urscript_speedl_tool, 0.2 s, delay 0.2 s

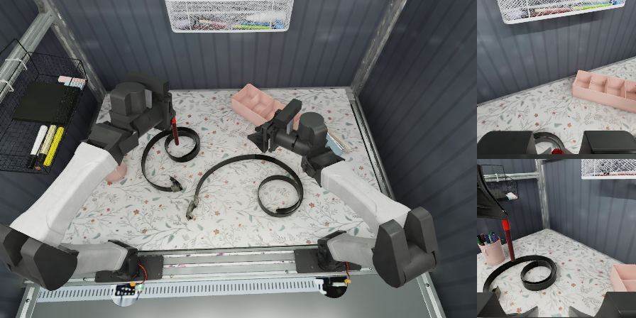R 47 635 487, -79 15 59, 60 7 79, 37. L -197 576 515, 29 40 87, 94 4 -34, 11. Camera 860, 0 85 53, 100 0 0

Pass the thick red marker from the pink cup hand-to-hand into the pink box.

speedl(in_tool([-0.014, -0.011, 0.132, 0.07, 0.03, 0.00]), a=5) # right
rq_move(125) # right
speedl(in_tool([0.031, 0.075, 0.094, -0.64, -0.03, 0.17]), a=5) # left
rq_move(255) # left
